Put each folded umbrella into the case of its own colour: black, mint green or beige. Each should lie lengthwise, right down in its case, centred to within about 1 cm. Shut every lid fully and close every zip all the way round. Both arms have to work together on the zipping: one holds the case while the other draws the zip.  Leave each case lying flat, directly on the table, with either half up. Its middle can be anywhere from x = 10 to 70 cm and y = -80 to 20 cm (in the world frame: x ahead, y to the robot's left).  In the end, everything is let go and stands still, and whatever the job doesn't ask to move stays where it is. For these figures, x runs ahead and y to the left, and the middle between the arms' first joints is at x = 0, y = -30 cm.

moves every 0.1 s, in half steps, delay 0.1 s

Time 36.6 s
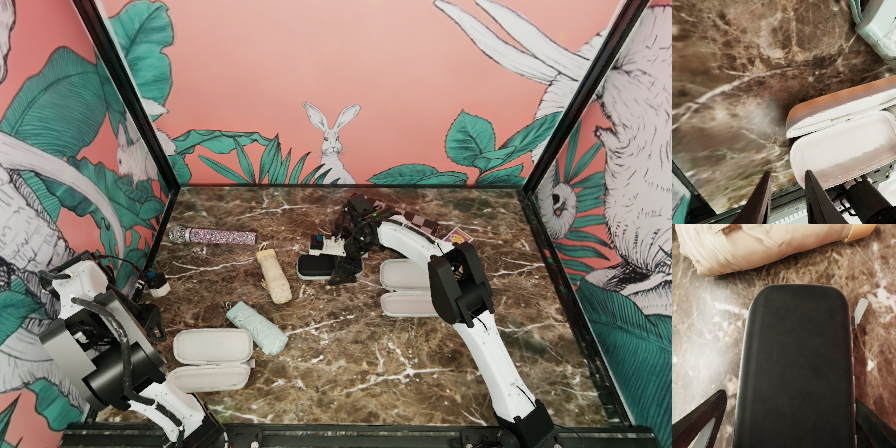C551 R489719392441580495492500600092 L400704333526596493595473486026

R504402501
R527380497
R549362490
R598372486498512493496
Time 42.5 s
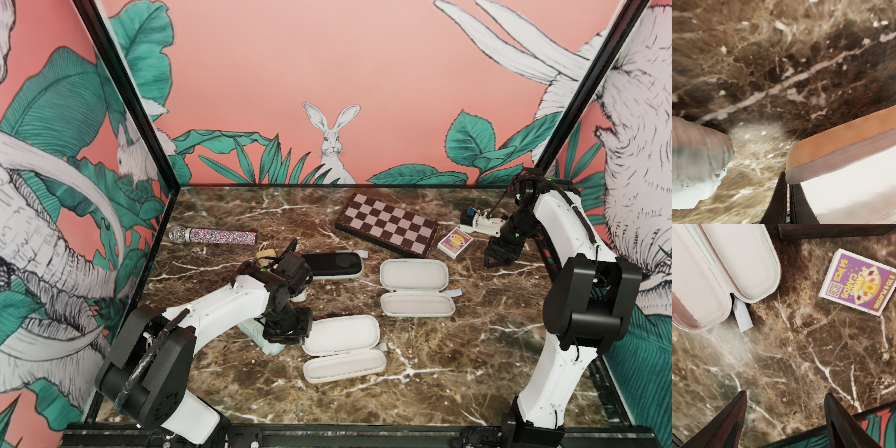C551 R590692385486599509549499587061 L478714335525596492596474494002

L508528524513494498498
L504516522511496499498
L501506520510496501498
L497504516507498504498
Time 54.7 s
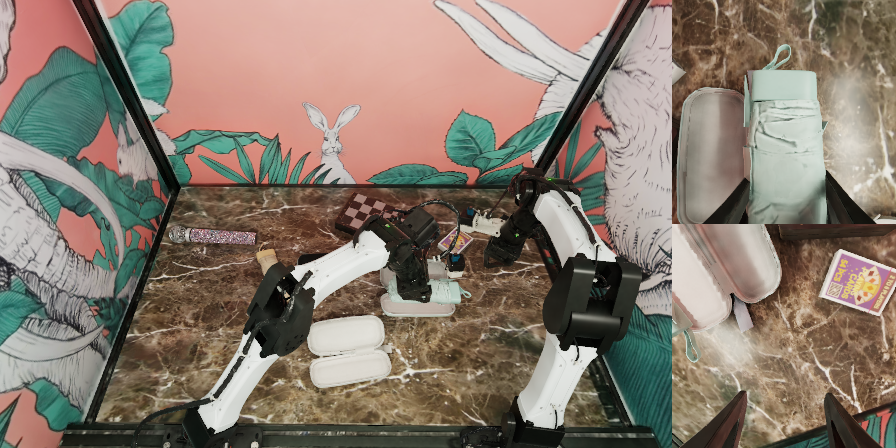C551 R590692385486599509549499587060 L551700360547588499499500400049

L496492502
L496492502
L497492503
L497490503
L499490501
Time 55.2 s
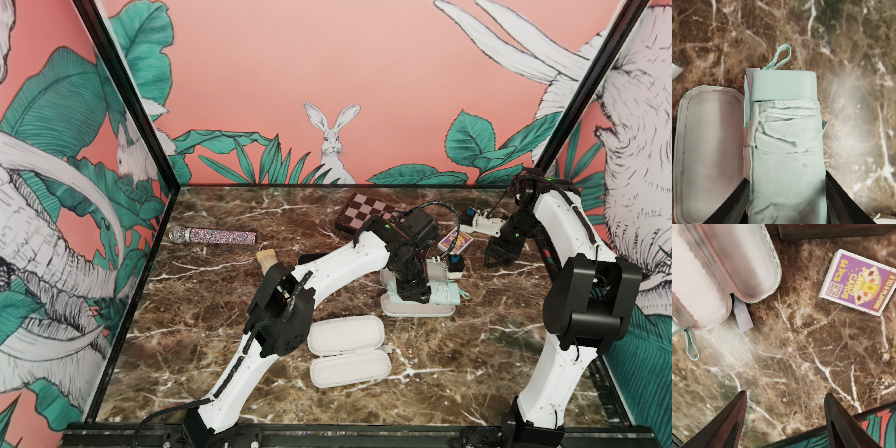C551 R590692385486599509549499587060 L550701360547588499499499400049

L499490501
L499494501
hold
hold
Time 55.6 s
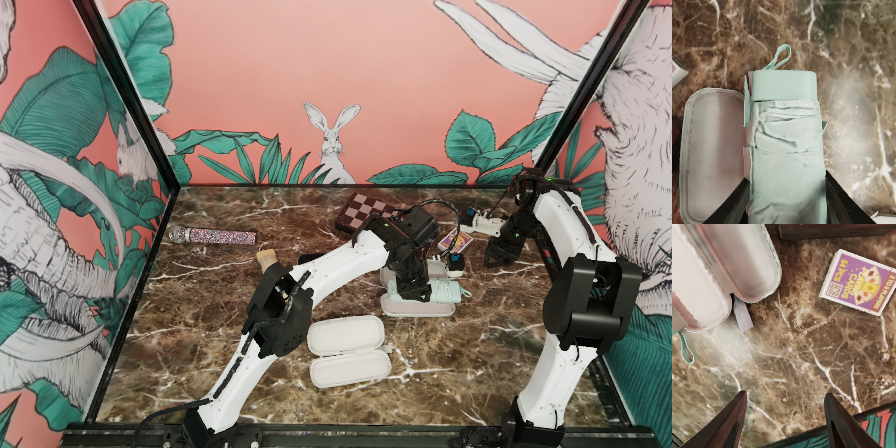C551 R590692385486599509549499587060 L550699360548588500499500400049

hold
L500528506
L499554510
L500574508
L505578507
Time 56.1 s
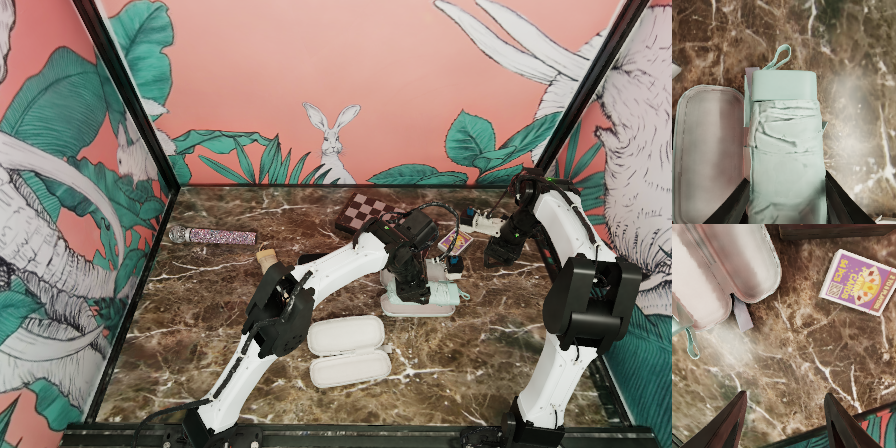C551 R590692385486599509549499587060 L550701360547588499499499400049

L508568509
L511562512504500496490
L509560511
L509562508
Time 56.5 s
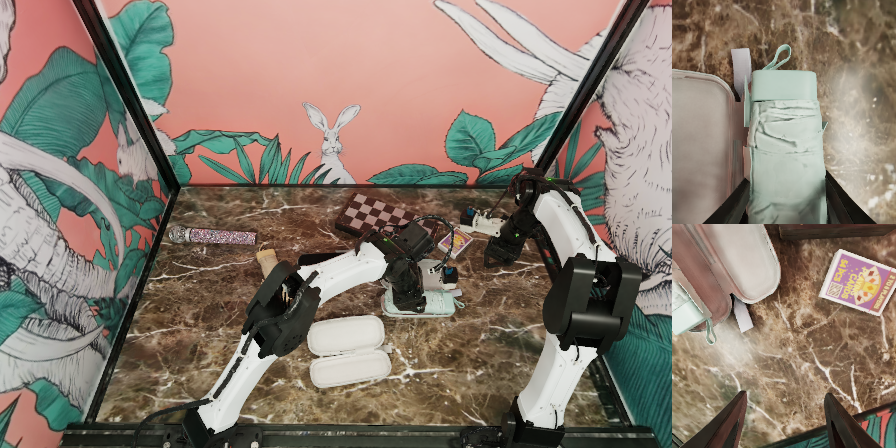C551 R590692385486599509549499587060 L549712359547588499499499400049

L507552507
L505540507
L505532507
L503534505
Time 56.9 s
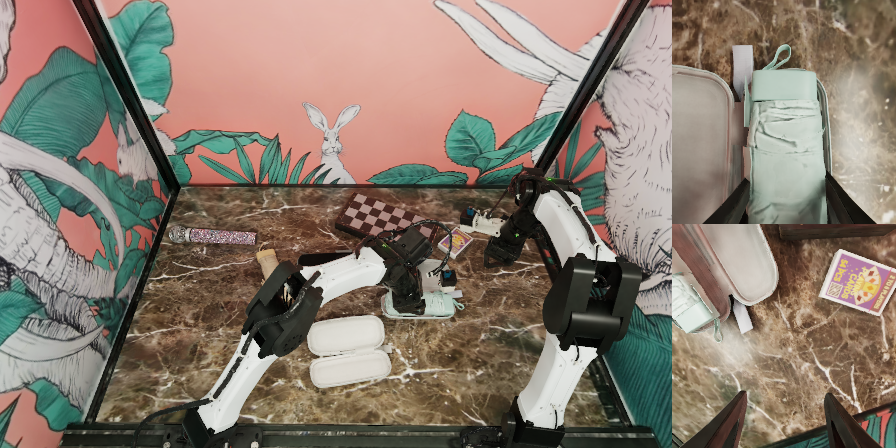C551 R590692385486599509549499587060 L550714360549587500499501400049

L500534503499500504514
L499536501499500504509
L499534501499500504506
L496536499496500507500
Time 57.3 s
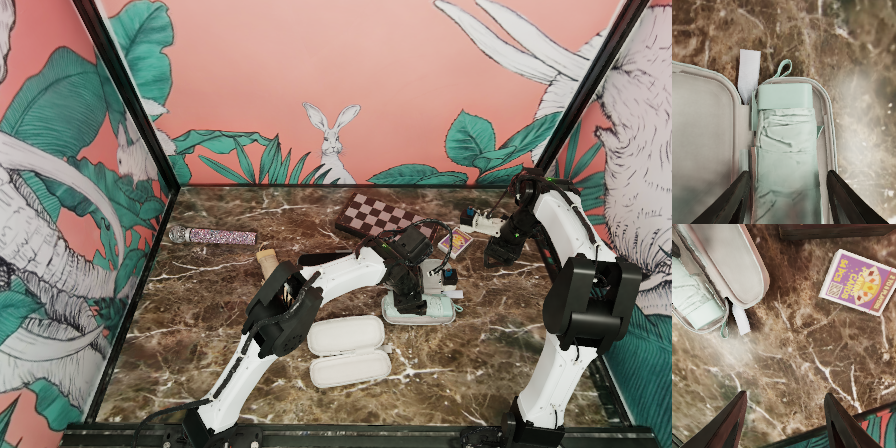C551 R590692385486599509549499587060 L551714361551586502499502400058

L491538495495500509500
L490528494496500507500
L493510496
L494502498
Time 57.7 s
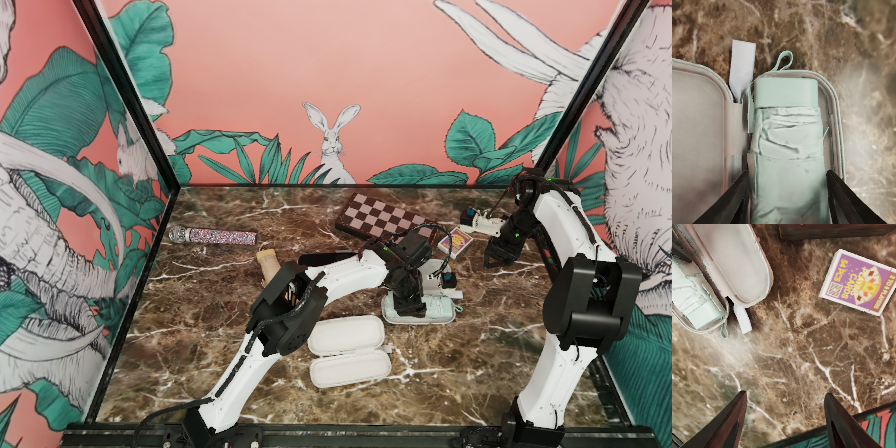C551 R590692385486599509549499587060 L551718360549587500499501400058

L494500498
L494500498
L497500497
hold
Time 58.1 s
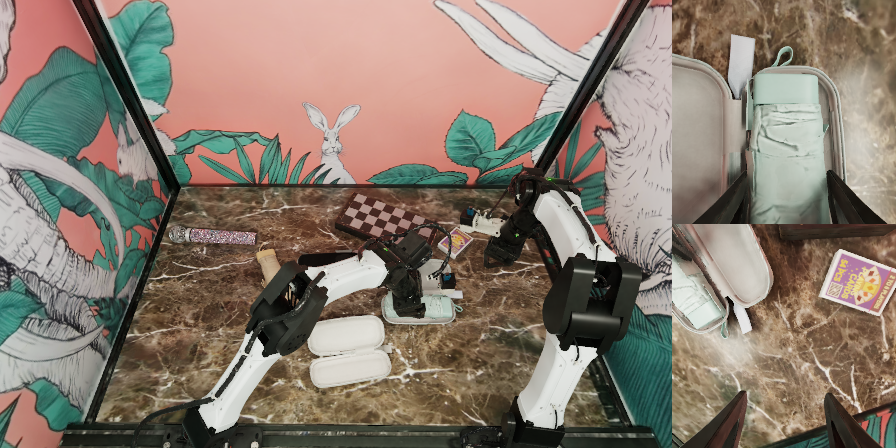C551 R590692385486599509549499587060 L551719360548588500500501400058

hold
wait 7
L500474500
L500450500
L492410500499494499500
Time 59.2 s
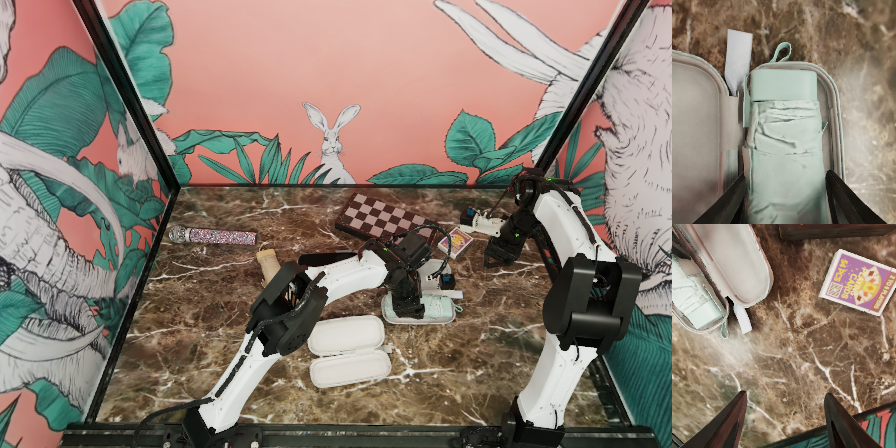C551 R590692385486599509549499587060 L550719360547588500500500400058

L485374505500486497500
L457358510500474497500
L432352517501462496500
L408384525499442499500
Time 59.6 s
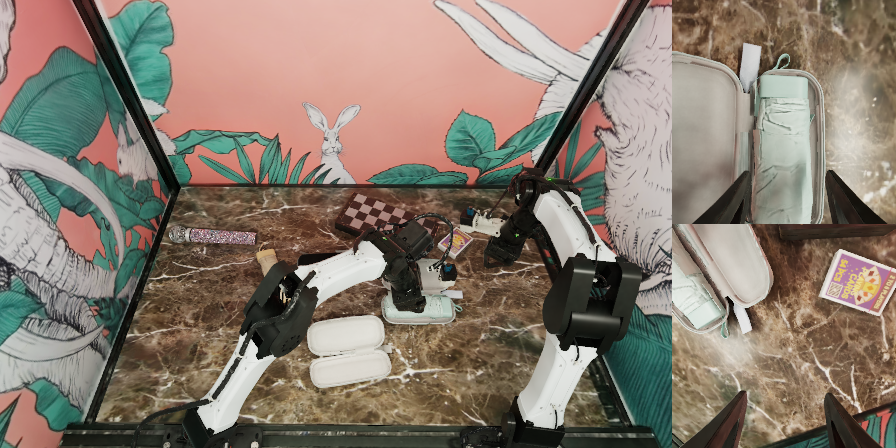C551 R590692385486599509549499587060 L547706360546589501505499400058

L393428527494424500500
R463508505497488503500 L383472529490412505500
R426516511493476507500 L382488534492408503500
R379526518488460511500 L381484544496404499504
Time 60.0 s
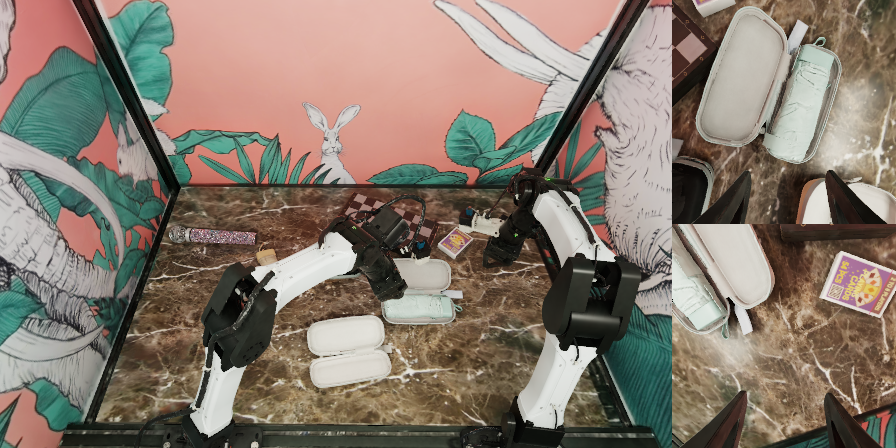C551 R587693385485599508547500588060 L530697362540591513538496408058

R353530524485450514500 L380474548500402497500
R344530522485446516500 L380468551503402497500
R344528519484446518500 L381470549503402497500
R362524511484450515500 L377476545501402499500
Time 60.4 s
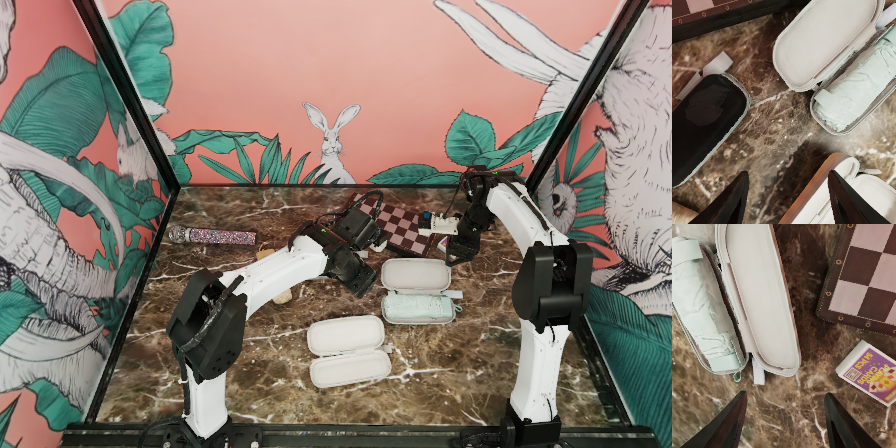C551 R563699390479598497523508597060 L510696367528593525575495435061

R377522506484456515500 L371482540500402500500
R427512491486470509500 L366484536499402501505
R469502486488484505500 L363486531497402503505
R498494482490494502500 L364486526497404503500
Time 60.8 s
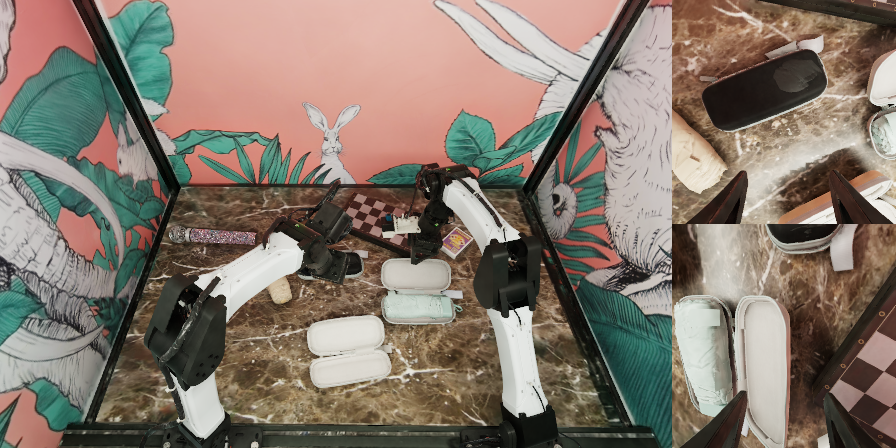C551 R543703392475596487501513599060 L491696373512594533597495476064

R506492490495498503500 L365488522498404506500
R505498491 L372492517498410506500
R505500494 L382492515498416506500
R507500495 L396502517500442506500
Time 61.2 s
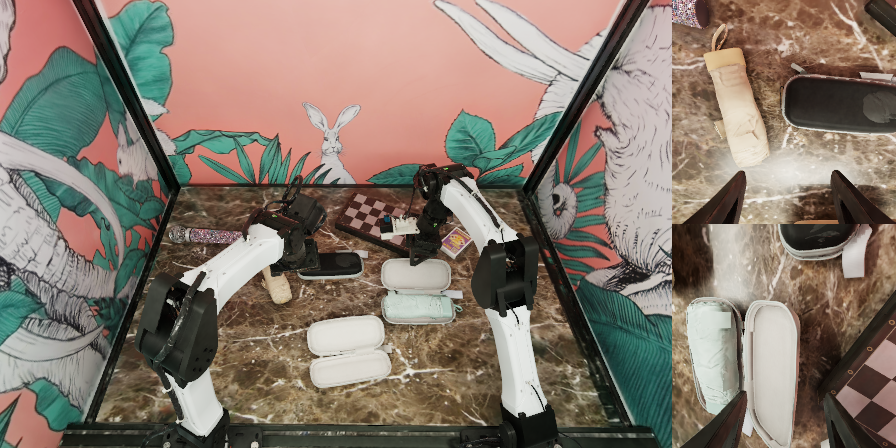C551 R542702391475596485499515599060 L471696377495595531598498521065

R505500497 L410510519503464505500
L440510513503482505500
L468508506502492504500
L489496506504498504500
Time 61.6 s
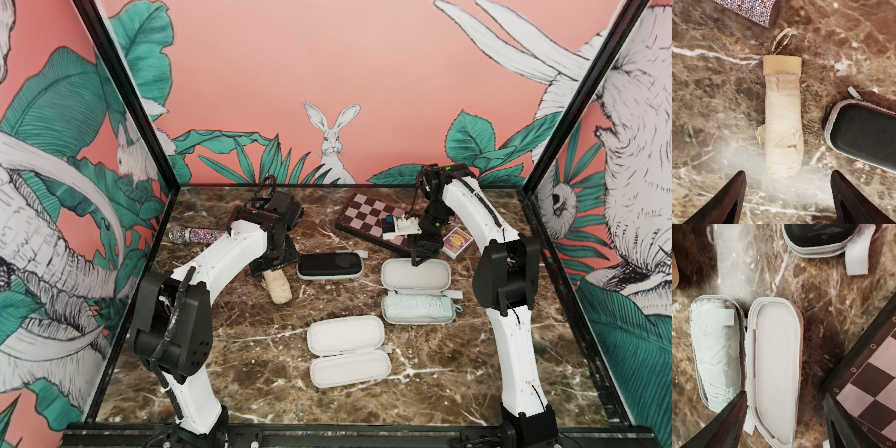C551 R543702391474595484498516599060 L458698378488595527592500540065

L493492507506498502500
L495492506
L493494505
L493494505
